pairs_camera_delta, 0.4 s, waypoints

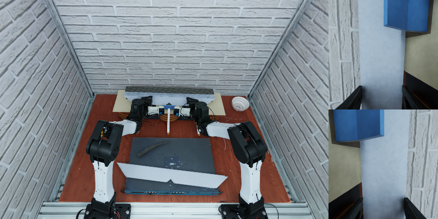R 141 -39 1006, -27 -55 79, 3 -82 -57, 59. L -82 -47 1007, 33 -52 79, -2 83 56, 59. Camera 890, 1 -63 -78

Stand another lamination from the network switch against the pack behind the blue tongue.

R: position x=-1 y=-3 z=-1 rotation rx=+2.4 ry=-0.8 rz=-0.5 grip=-17 | L: position x=-1 y=-3 z=+2 rotation rx=+2.5 ry=-0.6 rz=+0.8 grip=-17
